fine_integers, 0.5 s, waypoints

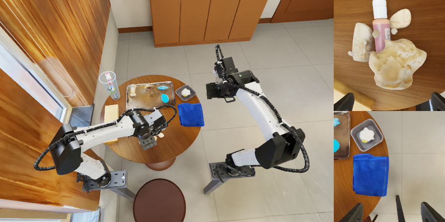R 304 -247 236, 48 4 -88, 2 -100 -4, 69. L 174 101 99, 28 5 -96, -89 -36 -27, 91. Camera -193 2 900, 53 -2 -85, -7 -100 -3
30413,-24722,23611,-30064,-136,-7667,6874,17419,10123,9944,-24228,16424,-2966,9133

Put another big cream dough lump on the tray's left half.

28357,-26221,24829,-30444,89,-7565,6946,17032,10373,8675,-23464,16945,-2479,9236
